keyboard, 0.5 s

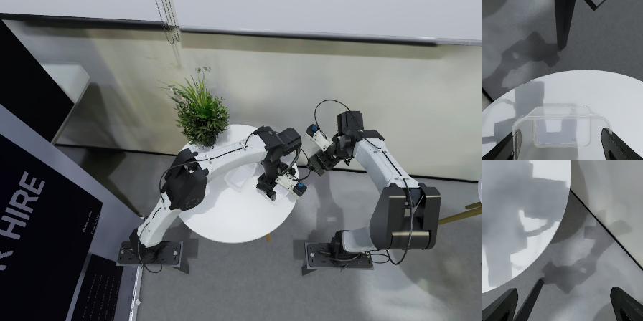R 254 780 435, -27 92 30, 75 0 66, 92. L 113 802 326, 27 92 -30, -69 -3 -72, 77. Camera 886, -2 87 48, 100 2 0

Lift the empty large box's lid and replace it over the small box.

R> a40 r25 s6 i1 j1 L> a52 r33 w3 q8 x6
